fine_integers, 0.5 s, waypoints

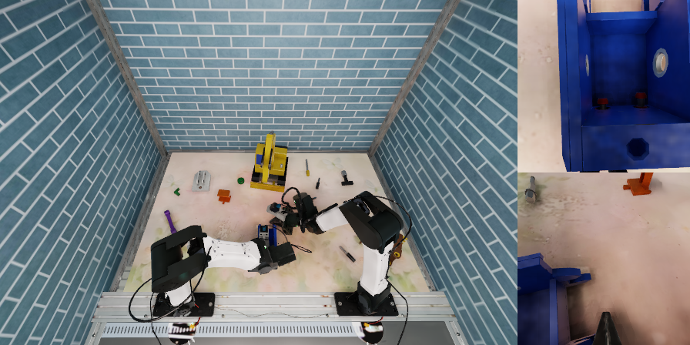R 307 -4 18, 20 79 -58, 97 -25 0, 0. L 159 39 24, 42 -2 -91, -3 -100 0, 9. Camera -130 62 874, 64 -1 -77, 0 -100 1
30685,-383,1810,-18804,-14588,-9720,0,15925,3905,2437,30555,-455,6780,912

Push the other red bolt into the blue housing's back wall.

30669,-371,1813,-18797,-14590,-9717,0,16221,3947,2436,30559,-565,6766,0
